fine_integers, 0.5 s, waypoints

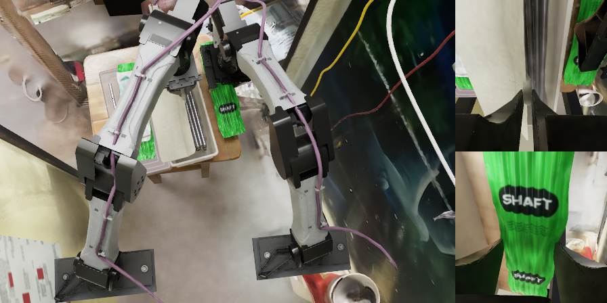R 423 -76 31, 16 21 -97, 16 -97 -18, 55. L 380 20 139, 12 0 -99, 14 -99 1, 8. Camera 58 0 1028, 19 -7 -98, -10 -99 5
42324,-7607,3143,-29238,-2099,-2534,5463,38045,1990,13919,31232,2280,1895,848

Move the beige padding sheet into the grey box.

42337,-7163,3244,-29068,-2248,-2455,1386,38058,1189,12576,31384,2739,1883,0
